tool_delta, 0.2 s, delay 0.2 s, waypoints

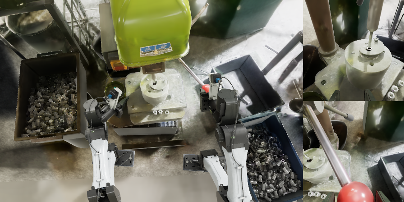R 197 809 337, -14 54 83, 99 0 16, 48. L -149 959 368, 61 29 74, 78 -2 -63, 31. Camera 1170, -2 94 34, 100 3 0

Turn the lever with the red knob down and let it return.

R502500503499501501488 L499500501501499499501
